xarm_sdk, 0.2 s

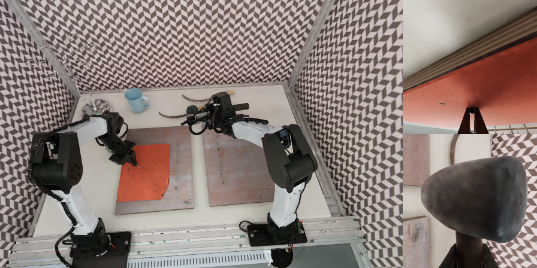R 478 -85 127, 71 39 -59, 61 8 79, 24. L 298 226 34, -21 -32 -92, 85 -53 -1, 5. Camera -97 -43 847, 54 -2 -84, -5 -100 -1
right.set_servo_cartesian([478.2, -84.6, 127.1, 126.9, -10.6, 111.0])
right.set_gripper_position(218)
left.set_servo_cartesian([298.0, 226.3, 34.0, -179.7, 22.5, 58.3])
left.set_gripper_position(41)

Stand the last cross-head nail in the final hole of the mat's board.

right.set_servo_cartesian([478.2, -84.6, 127.4, 126.9, -10.6, 111.0])
right.set_gripper_position(0)
left.set_servo_cartesian([299.6, 225.6, 47.3, -181.1, 21.8, 56.0])
left.set_gripper_position(0)
